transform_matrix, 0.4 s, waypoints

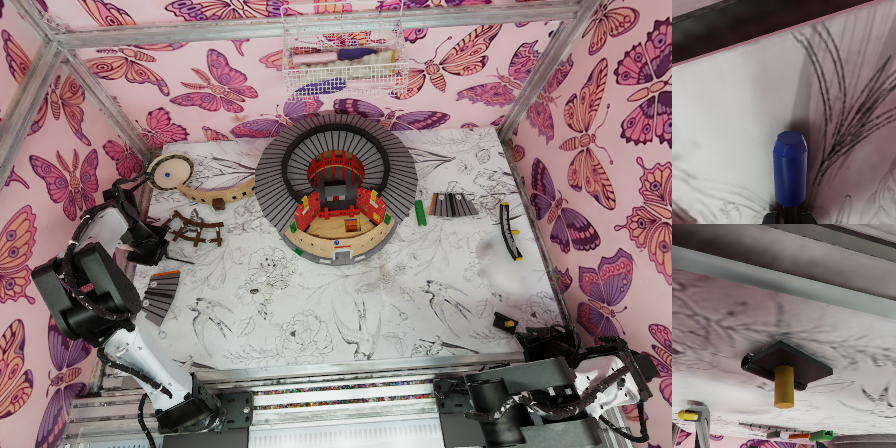R 110 -417 67, 55 9 -83, -26 96 -7, 23. L 381 467 14, 1 3 -100, 96 -28 1, 8. Camera 25 7 869, 44 -2 -90, -6 -100 -1
right matrix: -0.796 -0.257 0.548 0.110 -0.252 0.964 0.086 -0.417 -0.551 -0.069 -0.832 0.067; gripper: 0.023
left matrix: 0.279 0.960 0.014 0.381 0.960 -0.279 0.027 0.467 0.030 0.005 -1.000 0.014; gripper: 0.008

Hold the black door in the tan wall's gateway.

right matrix: -0.796 -0.257 0.549 0.110 -0.253 0.964 0.085 -0.417 -0.551 -0.071 -0.832 0.067
left matrix: 0.282 0.959 0.005 0.380 0.959 -0.282 0.025 0.466 0.025 -0.002 -1.000 0.030; gripper: 0.000
